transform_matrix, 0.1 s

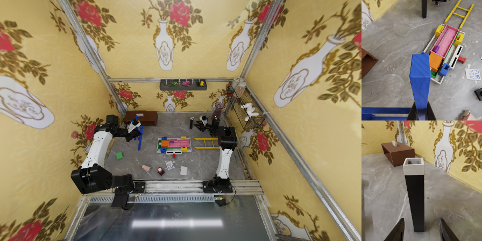R 503 -203 98, 50 85 -18, 86 -52 -3, 44. L 293 245 253, 38 -63 -67, -85 -52 0, 10. Camera -134 -53 893, 65 0 -76, 0 -100 -1
right matrix: 0.118 0.855 0.504 0.503 0.134 -0.517 0.845 -0.203 0.984 -0.032 -0.176 0.098; gripper: 0.044
left matrix: 0.354 -0.853 0.385 0.293 -0.572 -0.523 -0.632 0.245 0.740 0.004 -0.672 0.253; gripper: 0.010

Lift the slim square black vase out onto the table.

right matrix: 0.103 0.869 0.484 0.498 0.155 -0.495 0.855 -0.196 0.983 -0.013 -0.186 0.112
left gripper: 0.000
